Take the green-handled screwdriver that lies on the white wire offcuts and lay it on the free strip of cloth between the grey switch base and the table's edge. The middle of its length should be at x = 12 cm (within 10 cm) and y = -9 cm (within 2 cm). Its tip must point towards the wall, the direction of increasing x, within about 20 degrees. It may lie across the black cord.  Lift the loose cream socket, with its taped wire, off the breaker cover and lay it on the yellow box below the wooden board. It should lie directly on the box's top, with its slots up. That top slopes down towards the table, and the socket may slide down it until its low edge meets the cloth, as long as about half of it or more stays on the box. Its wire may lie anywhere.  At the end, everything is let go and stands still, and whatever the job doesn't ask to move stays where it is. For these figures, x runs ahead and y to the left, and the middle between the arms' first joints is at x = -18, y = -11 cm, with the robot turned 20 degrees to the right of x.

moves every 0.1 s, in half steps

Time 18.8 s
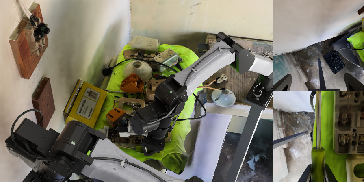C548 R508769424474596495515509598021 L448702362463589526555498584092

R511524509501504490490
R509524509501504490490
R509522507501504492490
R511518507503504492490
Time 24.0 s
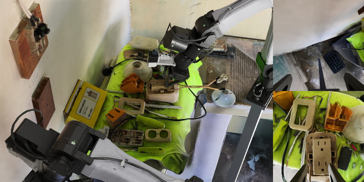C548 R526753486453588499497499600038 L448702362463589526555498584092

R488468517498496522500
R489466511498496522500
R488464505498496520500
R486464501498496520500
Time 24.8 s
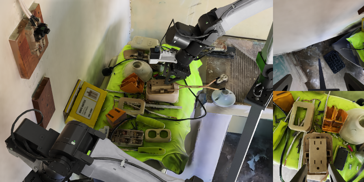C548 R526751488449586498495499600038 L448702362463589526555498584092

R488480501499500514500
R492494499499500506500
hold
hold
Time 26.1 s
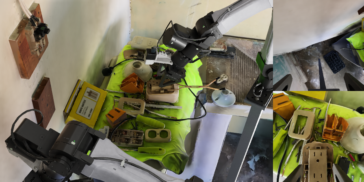C548 R520753487444583497494500600053 L448702362463589526555498584092

R486532499
R488534501
R490536501
R490536501
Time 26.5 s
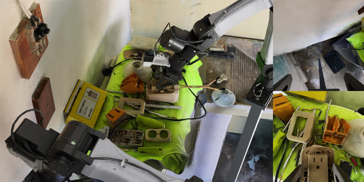C548 R518755487444583497494500600053 L448702362463589526555498584092

R490534501
R494530501
R498526502
R500520500
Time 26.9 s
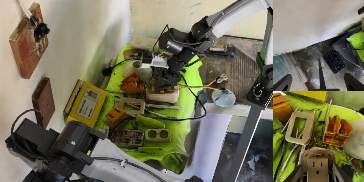C548 R517757487444582497494500600053 L448702362463589526555498584092

R502520500
R502522500
R502522500
R502520500
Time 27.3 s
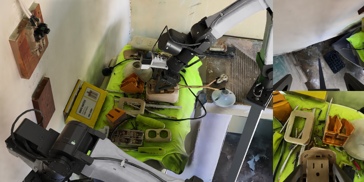C548 R517758487445583497494500600053 L448702362463589526555498584092

R502512500
R502504500
hold
hold
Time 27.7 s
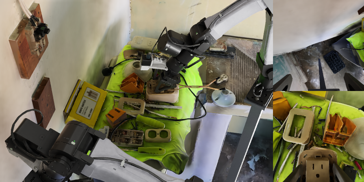C548 R517759487445584497494500600053 L448702362463589526555498584092

R502502500500500500462
R502502500500500500462
R500500500500500500480
R500500502500500500482
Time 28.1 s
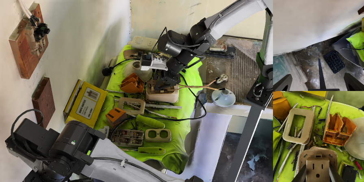C548 R517759487445584497494500600034 L448702362463589526555498584092

R500500500500500500482
R502500500500500500482
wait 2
R500484500
R500468500
R492434497
R484400497
R455394492499504506490
R437408488501510510490
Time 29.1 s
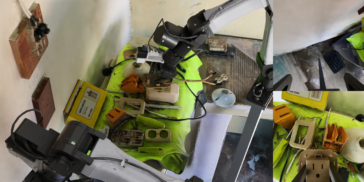C548 R512748486443582497494500600034 L448702362463589526555498584092

R437440486501512506490
R431476486502516502490
R427488486502520502490
R419486487501522508490
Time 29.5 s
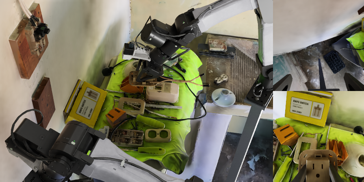C548 R500746484441581499499500600034 L448702362463589526555498584092

R436478492501520508490
R432472492503520512490
R422468491503522514490
R409470488503522516490
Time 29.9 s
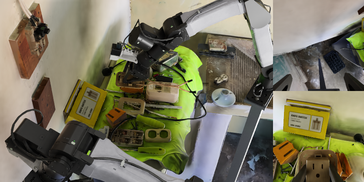C548 R488745483437578504505500600034 L448702362463589526555498584092

R431476490503520512490
R434478492503520510490
R428476492503522512490
R411472488503524514490
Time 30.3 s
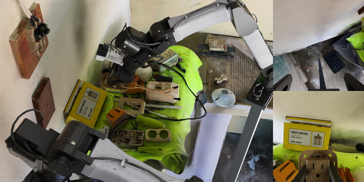C548 R476744481433574508512499599034 L448702362463589526555498584092

R437478490501520510490
R442498493503520514490
R448512495505520516490
R446510495504518518490
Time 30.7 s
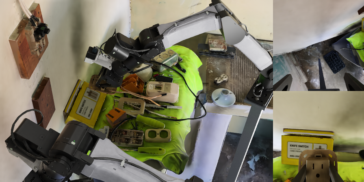C548 R467748480432572514518498598034 L448702362463589526555498584092

R448512493504514524490
R458504496503510530490
R462496497503510534490
R470492497504508528490
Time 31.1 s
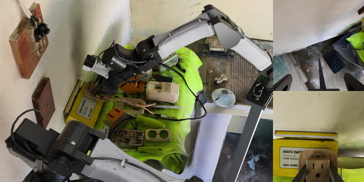C548 R464755480428567517521498598034 L448702362463589526555498584092

R470482495504506526490
R470480493504506526490
R476492494504504522490
R480498494504504518490
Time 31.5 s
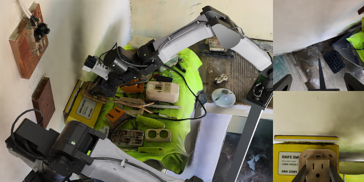C548 R462756480423562517522500598034 L448702362463589526555498584092

R480498494504504518490
R480500496504504518490
R482504496505504516490
R484500495505504514490
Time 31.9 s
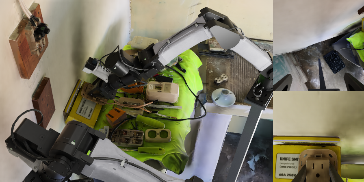C548 R461758480421558517522500598034 L448702362463589526555498584092

R486494495505504512490
R488490495505504510490
R490490495503504508490
R492492495503504506490
